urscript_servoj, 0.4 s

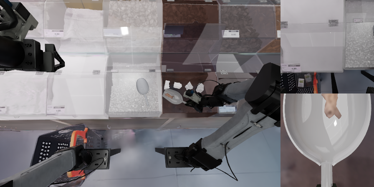R joints -35 126 57 -29 -34 -102, 288 -320 20, 23 52 -82, 90 -44 -3, 13. L joints 12 77 98 -83 6 12, 277 271 415, 48 0 -88, -2 -100 -2, 92. Camera 51 -3 671, 43 -2 -90, -2 -100 2
servoj([-0.6192, 2.1929, 0.9882, -0.5091, -0.5928, -1.7750]) # right
rq_move(220) # right
servoj([0.2103, 1.3388, 1.7162, -1.4548, 0.1002, 0.2107]) # left
rq_move(0) # left

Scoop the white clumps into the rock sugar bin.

servoj([-0.6512, 2.0415, 0.9322, -0.5931, -0.5339, -1.7666]) # right
rq_move(255) # right
